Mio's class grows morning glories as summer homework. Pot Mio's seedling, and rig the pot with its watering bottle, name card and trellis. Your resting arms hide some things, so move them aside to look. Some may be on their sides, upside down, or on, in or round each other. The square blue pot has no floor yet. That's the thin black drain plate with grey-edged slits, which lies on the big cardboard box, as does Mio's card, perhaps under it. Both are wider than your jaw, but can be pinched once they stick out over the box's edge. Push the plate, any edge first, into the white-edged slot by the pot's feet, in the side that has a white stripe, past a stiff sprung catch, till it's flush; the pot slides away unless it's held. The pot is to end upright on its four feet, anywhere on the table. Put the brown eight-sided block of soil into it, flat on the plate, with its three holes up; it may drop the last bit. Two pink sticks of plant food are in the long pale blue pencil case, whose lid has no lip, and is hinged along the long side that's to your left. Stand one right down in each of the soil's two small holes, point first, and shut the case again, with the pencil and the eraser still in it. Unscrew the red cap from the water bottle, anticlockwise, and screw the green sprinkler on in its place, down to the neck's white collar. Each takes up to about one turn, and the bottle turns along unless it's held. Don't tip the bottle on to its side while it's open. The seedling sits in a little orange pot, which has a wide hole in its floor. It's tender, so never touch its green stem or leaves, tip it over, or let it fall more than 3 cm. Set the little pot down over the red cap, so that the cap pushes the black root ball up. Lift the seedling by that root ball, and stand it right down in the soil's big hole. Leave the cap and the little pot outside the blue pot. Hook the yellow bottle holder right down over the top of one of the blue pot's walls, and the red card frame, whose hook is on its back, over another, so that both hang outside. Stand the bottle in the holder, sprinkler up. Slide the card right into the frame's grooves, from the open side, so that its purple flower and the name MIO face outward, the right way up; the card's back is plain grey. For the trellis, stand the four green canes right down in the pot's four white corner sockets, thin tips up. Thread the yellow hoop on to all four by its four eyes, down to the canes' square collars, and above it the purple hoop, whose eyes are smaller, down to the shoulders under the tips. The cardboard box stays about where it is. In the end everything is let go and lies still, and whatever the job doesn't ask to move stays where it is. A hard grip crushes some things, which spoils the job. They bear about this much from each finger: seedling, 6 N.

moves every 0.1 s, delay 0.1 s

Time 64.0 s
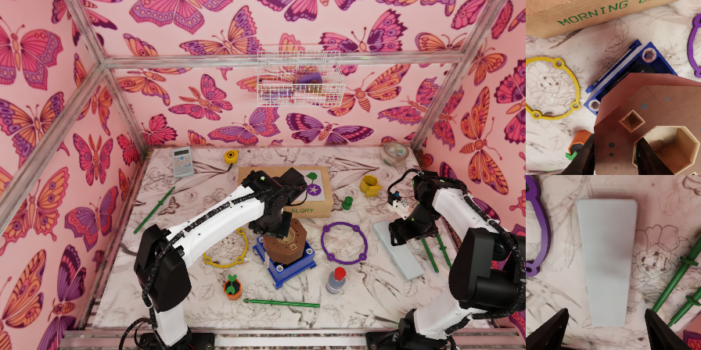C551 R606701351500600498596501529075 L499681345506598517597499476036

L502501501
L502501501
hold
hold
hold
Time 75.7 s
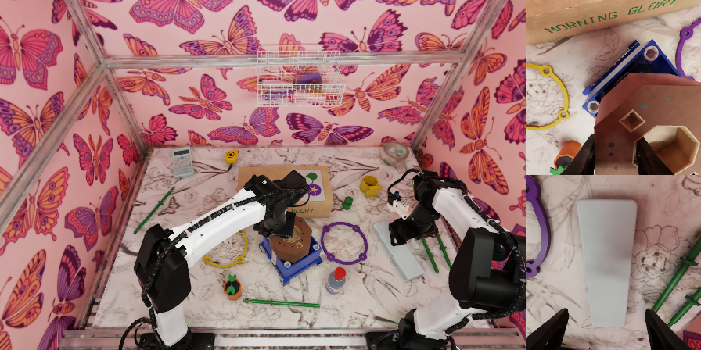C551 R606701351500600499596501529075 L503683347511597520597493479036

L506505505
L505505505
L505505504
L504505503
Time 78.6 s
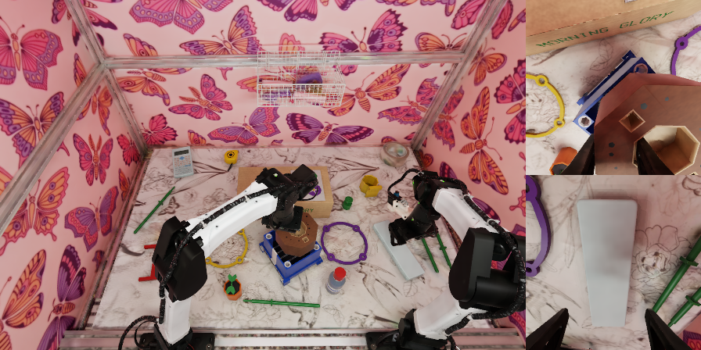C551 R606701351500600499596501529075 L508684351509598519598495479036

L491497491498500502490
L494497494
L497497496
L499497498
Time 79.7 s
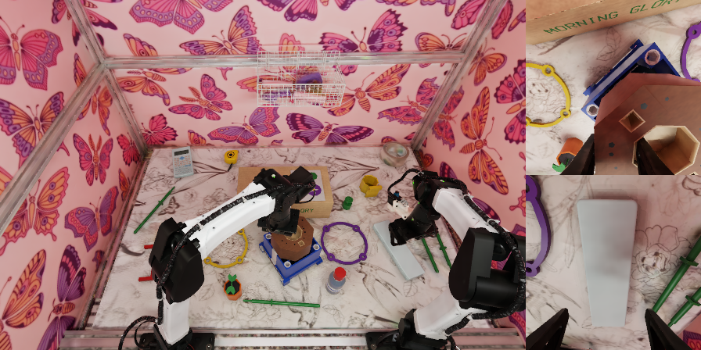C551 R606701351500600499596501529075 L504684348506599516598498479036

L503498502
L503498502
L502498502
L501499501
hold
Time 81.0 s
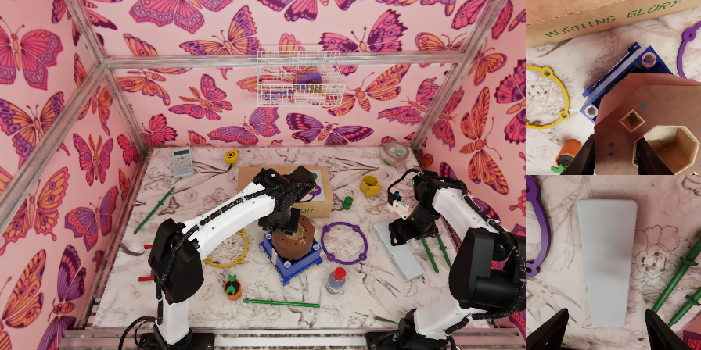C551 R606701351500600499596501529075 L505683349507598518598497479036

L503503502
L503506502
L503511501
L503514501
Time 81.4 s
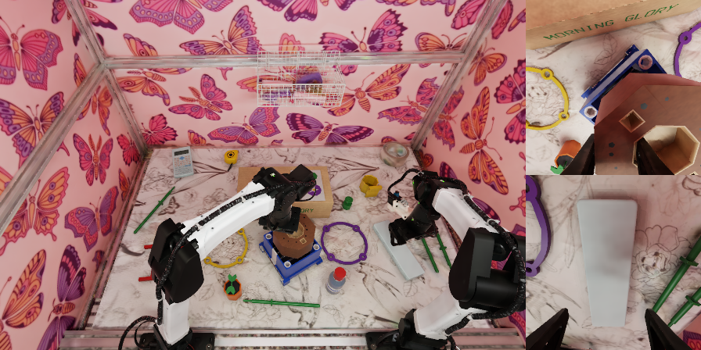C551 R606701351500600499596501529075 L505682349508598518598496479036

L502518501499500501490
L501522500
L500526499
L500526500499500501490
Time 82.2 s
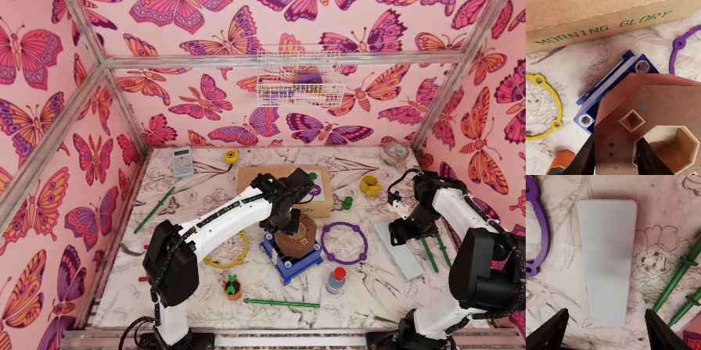C551 R606701351500600499596501529075 L507685350513597522597492479036

L493538495494500508490
L492537495494500509490
L492537495493500509490
L492537495493500509490
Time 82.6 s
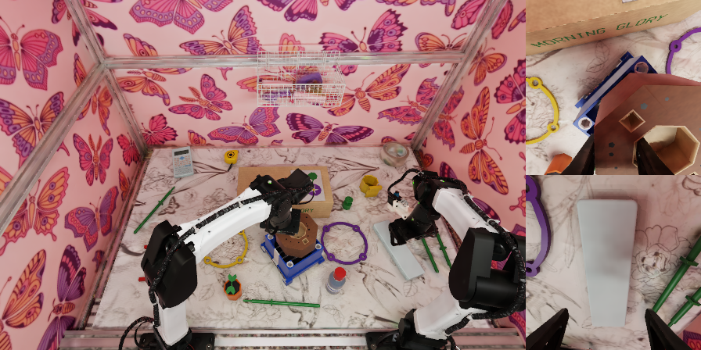C551 R606701351500600499596501529075 L508685351515596523597490479036

L492537495493500509490
L492537495493500509490
L492537495493500509490
L492537495493500509490
L492537495493500509490
L492537495493500509490
L492537495493500509490
L492537495493500509490
L492537495493500509490
L500500500500500500490
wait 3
L500500500501499497490
L501498500503499494490
L498498498504499492490
L496499496503498491490
L494503495501498494490
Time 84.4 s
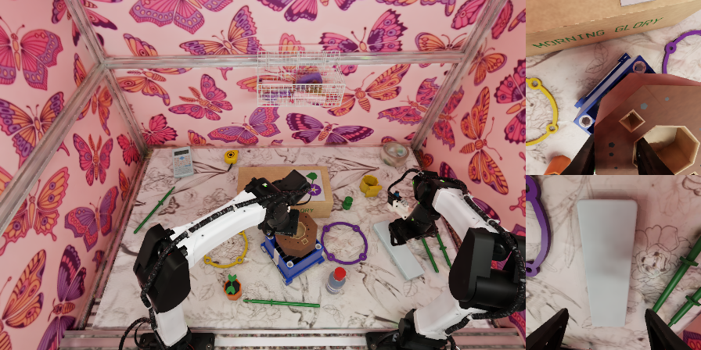C551 R606701351500600499596501529075 L507684350519595526597487478036

L493507495500498497490
L495510497
L495511497498499500490
L498508499
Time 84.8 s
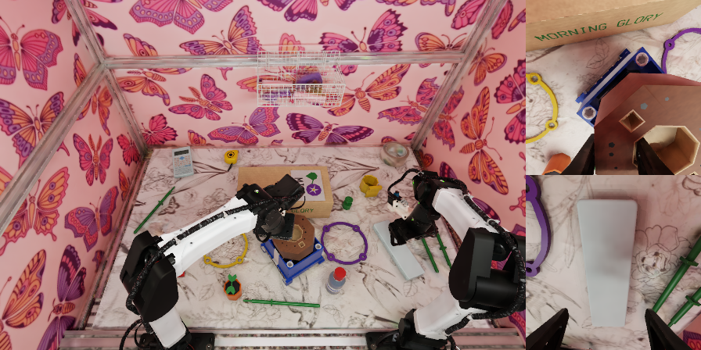C551 R606701351500600499596501529075 L505684347521594527596484479036

L499506501
L499506501
L499506500
L499506501
L499506501
L498506500
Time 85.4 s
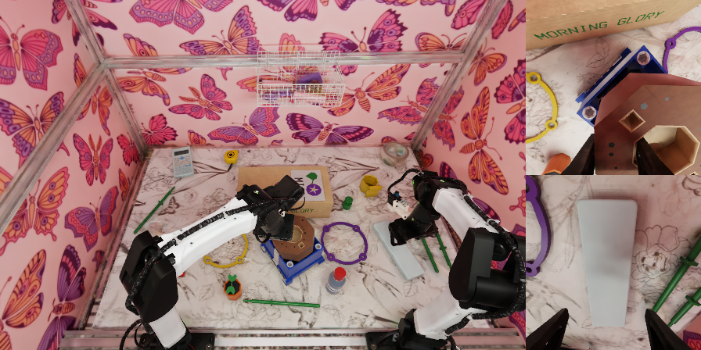C551 R606701351500600499596501529075 L505685347521594527596484479036

L498504500
L499503500
hold
hold
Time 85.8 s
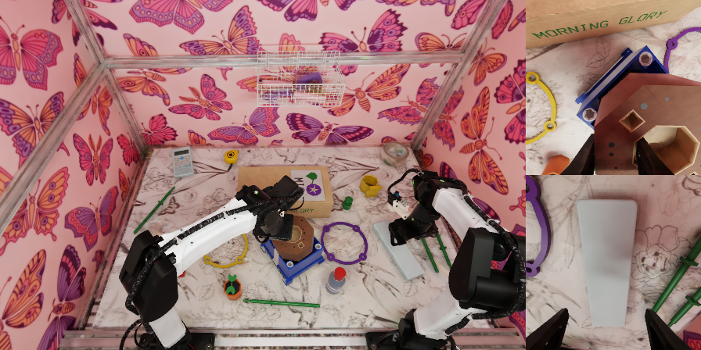C551 R606701351500600499596501529075 L505686347522594526596483479036

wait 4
L498503499500499502490
L497506499
L496510498497500507490
L495513496494500511490
L498514497492501514490
L500516499491500516490
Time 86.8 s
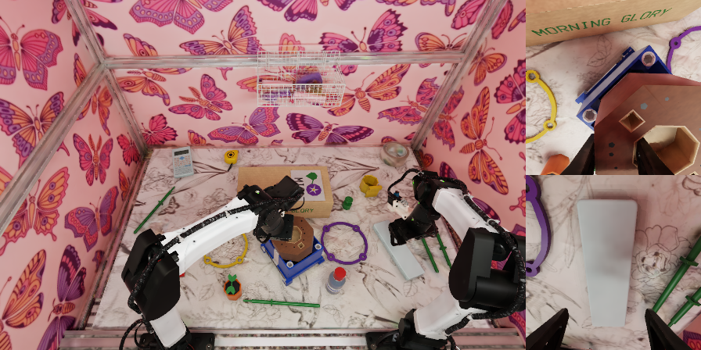C551 R606701351500600499596501529075 L504686347521595525597484481036

L502519502494500512490
L505520504498501508490
L503518502500501506490
L503516502500501506490
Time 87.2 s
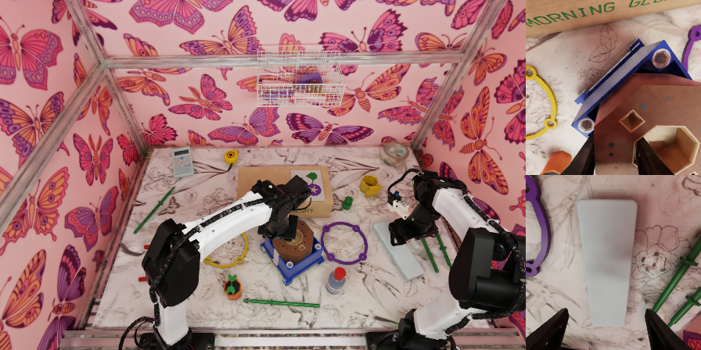C551 R606701351500600499596501529075 L505692348511598517598492482036

L502514501500501505490
L501512501500501505490
L501508501501501504490
L501507501501501504490
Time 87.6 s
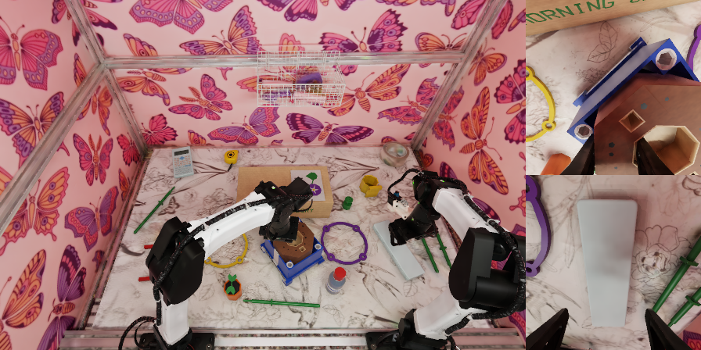C551 R606701351500600499596501529075 L506694348510598517598493482036

L501507500501501504490
L500507500501501504490
L500506500501501503490
L500504501
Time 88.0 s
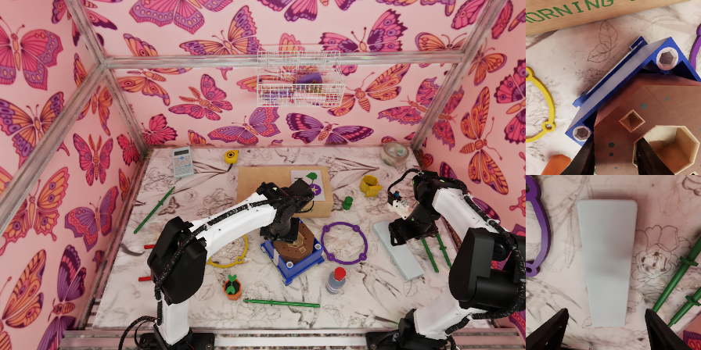C551 R606701351500600499596501529075 L506695348508598517598495481036

hold
hold
hold
hold
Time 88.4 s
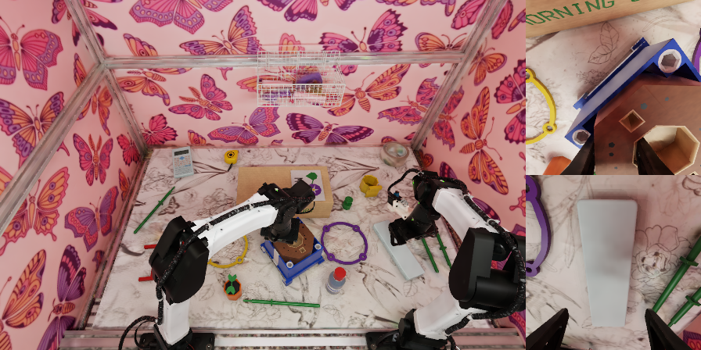C551 R606701351500600499596501529075 L506695349507598518598497481036

hold
R500504502 L500500499499500500514
R501509504502500500500 L500500499499500500512
R500518506 L500500499499500500511
R499525507503499500500
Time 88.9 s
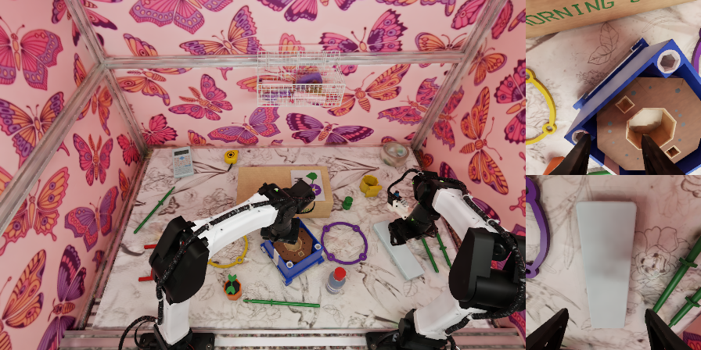C551 R606702351500600499596500529075 L506695349507598518598496481048

R499527506 L498495497499500501500
R500525505502499500500 L496489494498500502500
R500520505 L490481492498497503500
R500517505 L485473490499495503500
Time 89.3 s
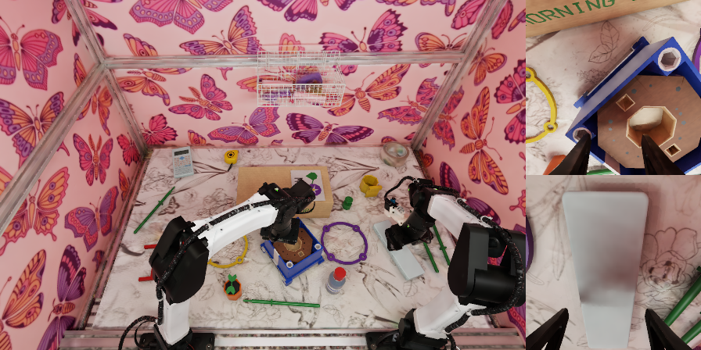C551 R606709351500600499596501529075 L506694348506598517598497481048

R499511502500500500500 L488477494500495501500
R499507499 L493481497502496499500
R499504499 L497483500503497498500
R499503499 L498485501503498498500
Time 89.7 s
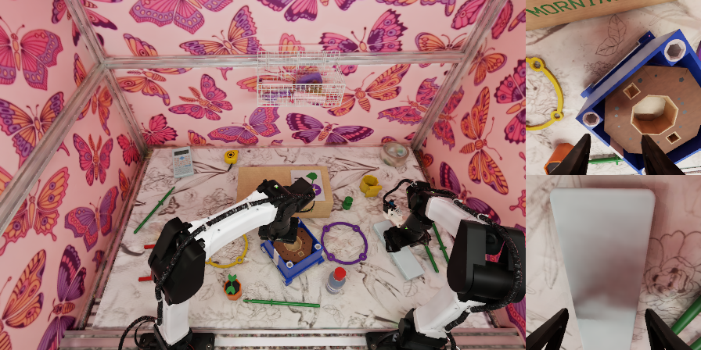C551 R606712351500600499596501529075 L504692346504599516599499484048

R500502500 L498485501503499498500
L498485501503499498500
L498485501503499498500
L498485501503499498500
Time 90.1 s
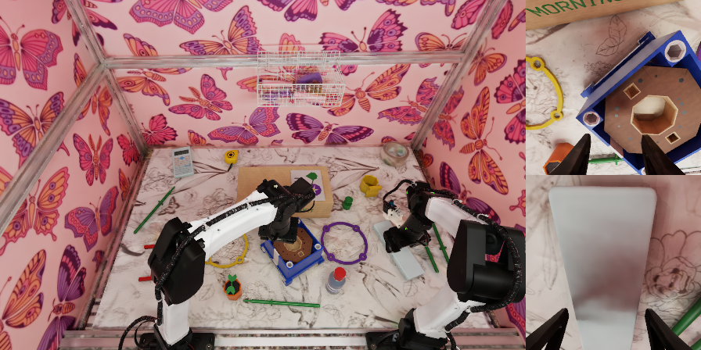C551 R606713351500600499596500529075 L504692346504599516599499485048

L499487501503499498500
L499491500
L499497500
hold
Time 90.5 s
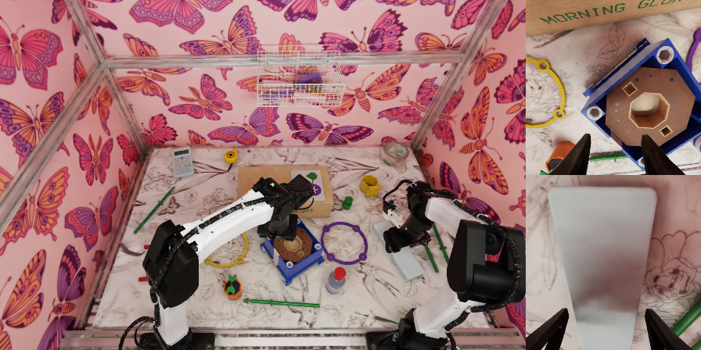C551 R606713351500600499596500529075 L504688347506598519599497485048

hold
hold
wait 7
R500500500499500500481 L481501498501490502500
R499500500499500500481 L462500496502480504500
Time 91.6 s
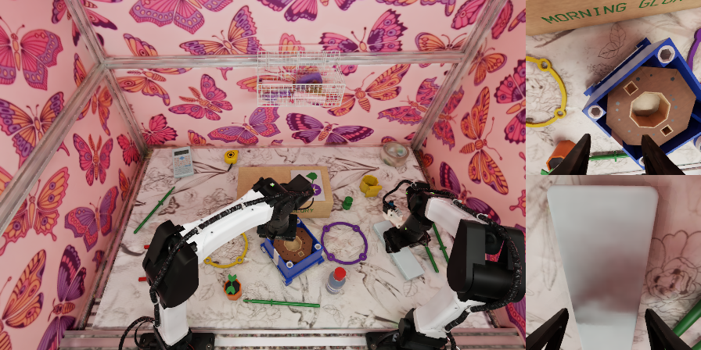C551 R606713351500600499596501529075 L503688347506598519599497486048

R500500500500500500489 L442500491503470506500
L430498489505463506500
L425501489506458505500
L424507488506457506500
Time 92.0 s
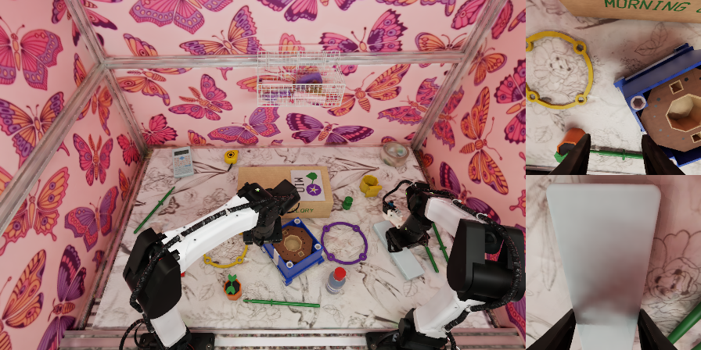C551 R606713351500600499596501529059 L489687343496597522599501512048

R501498501501500496500 L426513487505456506500
R503497502502500492500 L427517487505456506500
R505495503505501485500 L426520486506457506500
R508493503508501479500 L426520486507457507500
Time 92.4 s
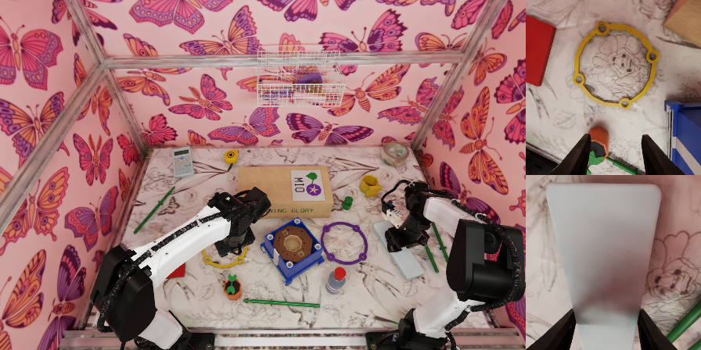C551 R605713351501600499595499530059 L470690339484596523588503548048

R508492502509502476500 L427520486507458507500
R509491502509503475500 L428520487508458507500
R509490503510504475500 L427520486508459508500
R508490502510504475500 L427520486508459509500
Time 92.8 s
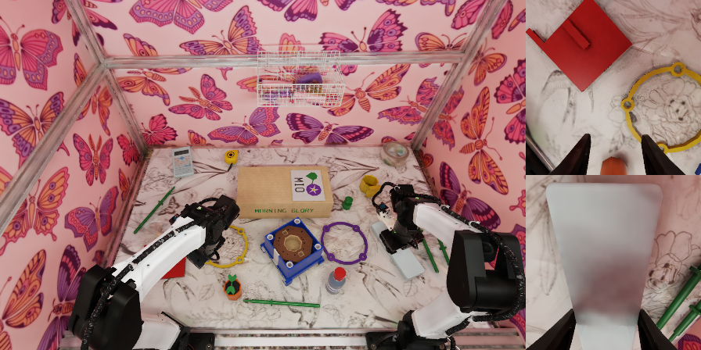C551 R604711351522597505592478531059 L446696333468593518554503584048

R508490502510504475500 L428520486507460510500
R508490501510504475500 L428520487507461510500
R507490501510504475500 L436518486506466509500
R507490500511503476500 L444516486505471509500
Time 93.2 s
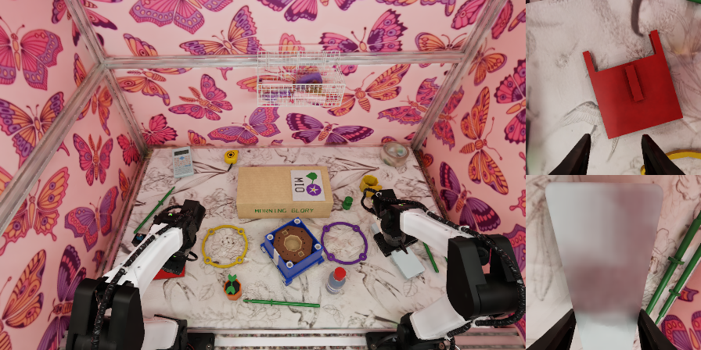C551 R603709351543590511585456529059 L425702330456589507513498599048

R506490500511503476500 L461513487502480507500
R506490500511504476500 L473511487499486505500
R506490500511504475500 L485510488496493503500
R506490499510503475500 L492509487495496502500
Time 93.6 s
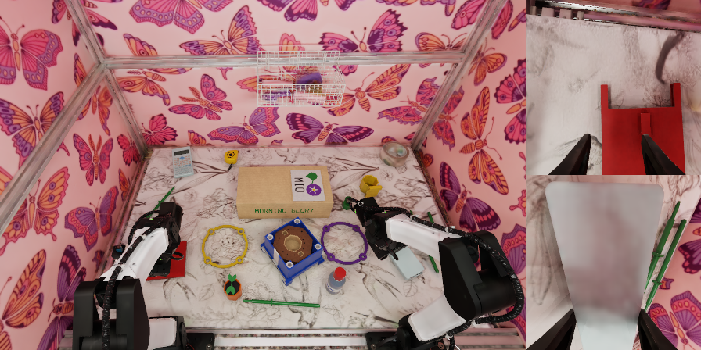C551 R601708350560578518573437526059 L414705328451587502491493599048

R505492498509503479500 L495508488494498501500
R504495497507503484500 L495508488494498501500
R504497498505503491500 L496507488495498501500
R504499498504503496500 L496507488495498501500
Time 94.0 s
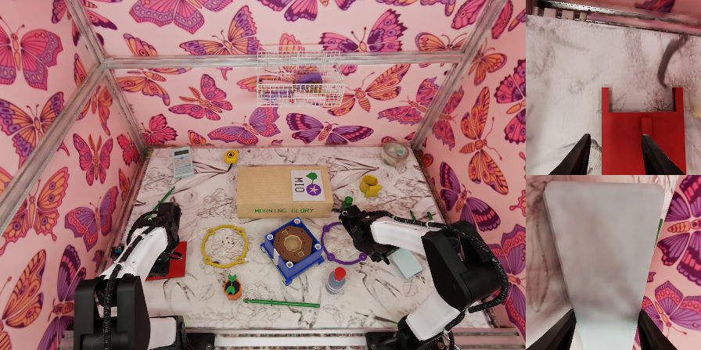C551 R600707350572565522561424522059 L413705328450587501490494599048

R504500498503503498500 L497505490496499501500
R504500498503503498500 L497503493497499501500
R504500498503503498500 L498501496
R504500499502503498500 L499501497
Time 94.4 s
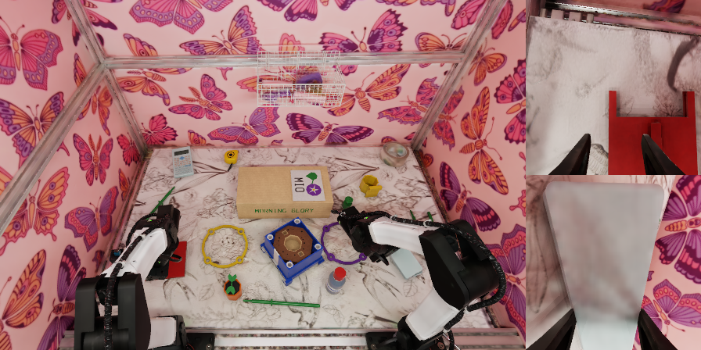C551 R600707350573564522561423522059 L412706326450587498489496599048

R504500499502502498500 L500501498
R503500499502502498500
R503500499
R503500499
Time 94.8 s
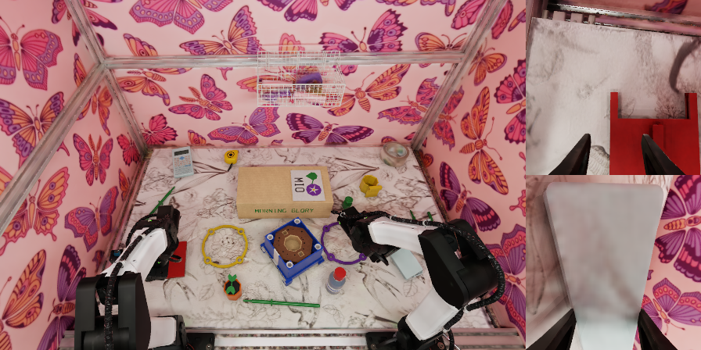C551 R600706350574563522560423520059 L412707325449586497488497599048

R502500499
hold
hold
hold
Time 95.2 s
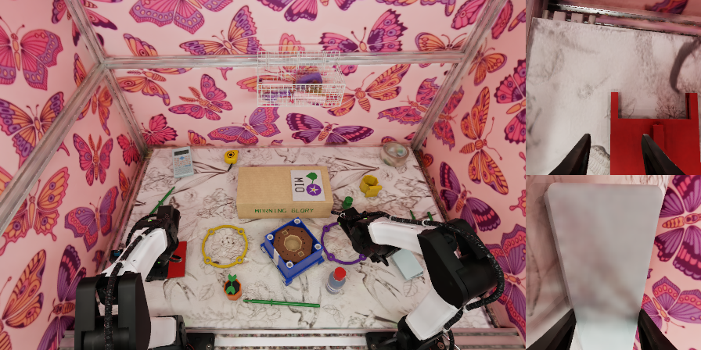C551 R600706349575562522560422519059 L412707325449586497488497599048

hold
R500500500500500500511
R500500500500500500511
R500499501500500500507
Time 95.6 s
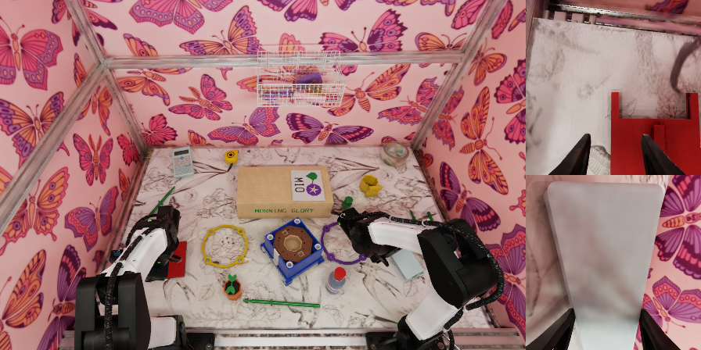C551 R601707349575562522559422518065 L412707325449586496488497599048

R499498502
R499498502
R499498502
R496494498498499500500
R493491494497499499500
R493484494495500505500
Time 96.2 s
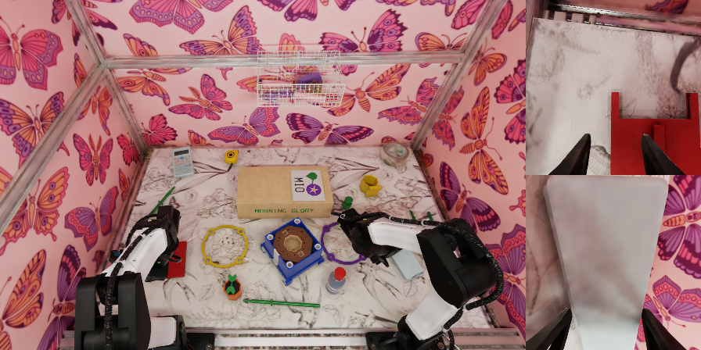C551 R601707348575562521559422519069 L412707325449586496488497599048

R493478496495500512500
R497465496493501522500
R499455495490500529500
R499444493486498536500
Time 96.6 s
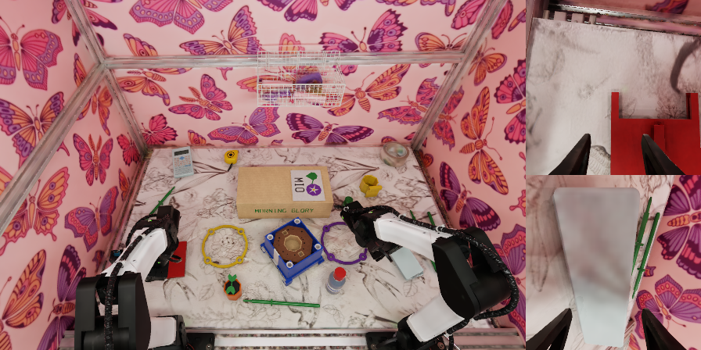C551 R599702348569569519566428521069 L412707325449586496488497599048

R495440489483495541500
R493447490482493543500
R491456491483491543500
R489475494483490543500
